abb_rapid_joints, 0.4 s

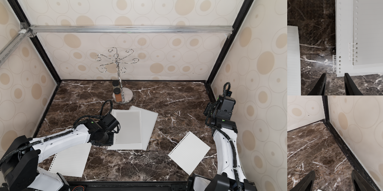R joints -18 66 54 -24 9 6, 332 -444 224, 70 -39 -59, -49 -87 -1, 65. L joints -43 86 55 -48 -10 -43, 232 125 73, 25 0 -97, 1 -100 0, 34. Camera -124 -57 886, 64 -2 -77, -1 -100 1
T_ROB_R: MoveAbsJ [-18.2,66.4,54.1,-23.9,9.1,6.4], vmax, fine, tool0;
T_ROB_R: g_MoveTo 65.2;
T_ROB_L: MoveAbsJ [-43.4,86.5,55.4,-47.9,-9.9,-42.7], vmax, fine, tool0;
T_ROB_L: g_MoveTo 33.7;

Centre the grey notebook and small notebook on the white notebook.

T_ROB_R: g_MoveTo 66.1;
T_ROB_L: MoveAbsJ [-43.4,88.9,51.3,-41.9,-9.9,-42.8], vmax, fine, tool0;
T_ROB_L: g_MoveTo 28.1;
